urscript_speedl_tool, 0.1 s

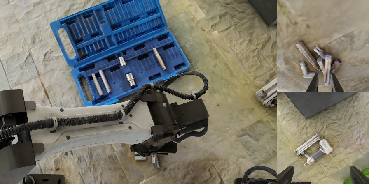R 485 394 268, 3 87 48, 100 -1 -5, 94. L 11 679 111, -1 100 -3, 100 1 -5, 21. Camera 716, -4 94 35, 100 4 0

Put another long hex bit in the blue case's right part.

speedl(in_tool([0.000, 0.000, 0.000, 0.00, 0.00, 0.00]), a=5) # right
rq_move(0) # right
speedl(in_tool([-0.001, 0.001, 0.012, 0.00, 0.00, 0.00]), a=5) # left
rq_move(198) # left
